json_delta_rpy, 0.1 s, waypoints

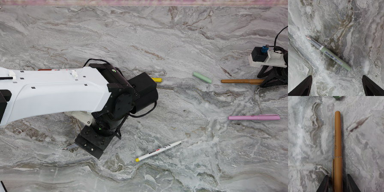R 407 -333 15, 0 51 -86, 100 1 0, 29. L 208 121 54, 15 28 -95, 88 -47 0, 83. Camera -111 0 724, 54 2 -84, 2 -100 -1

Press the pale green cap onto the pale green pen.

{"right": {"position": {"x": -0.3, "y": 4.4, "z": 45.6}, "rotation": {"roll": 0.1, "pitch": -0.1, "yaw": 0.3}, "grip": 0.32}, "left": {"position": {"x": 1.3, "y": 9.3, "z": 1.7}, "rotation": {"roll": 2.5, "pitch": -0.9, "yaw": 0.4}}}
